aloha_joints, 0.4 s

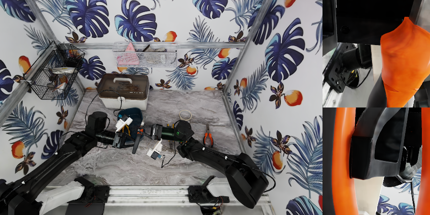R joints 41 76 36 52 -45 -111, 206 26 307, 6 99 16, -50 -10 86, 92. L joints -27 61 47 -22 66 -31, 162 48 266, -12 -96 -23, -45 -16 88, 14. Camera -119 -64 882, 62 0 -79, 0 -100 0
[-0.465, 1.069, 0.819, -0.377, 1.158, -0.545, 0.15, 0.724, 1.318, 0.629, 0.911, -0.783, -1.945, 0.99]

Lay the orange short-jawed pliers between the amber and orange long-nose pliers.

[-0.465, 1.069, 0.819, -0.377, 1.158, -0.545, 0.00, 0.725, 1.319, 0.631, 0.923, -0.798, -1.940, 1.00]
